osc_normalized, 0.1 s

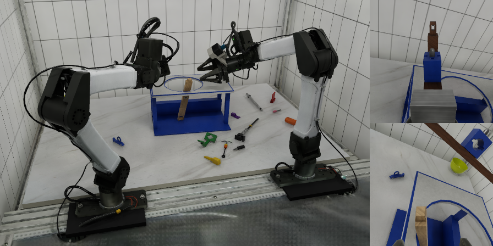R 353 -55 247, 16 95 -28, 89 -2 45, 45. L 326 122 302, 96 -19 -20, -13 -95 28, 24. Camera -759 259 685, 85 -19 -49, -22 -98 0

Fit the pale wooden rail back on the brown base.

[0.005, 0.021, -0.032, 0.000, 0.000, 0.000, 0.00, 0.000, 0.000, 0.000, 0.000, 0.000, 0.000, 1.00]
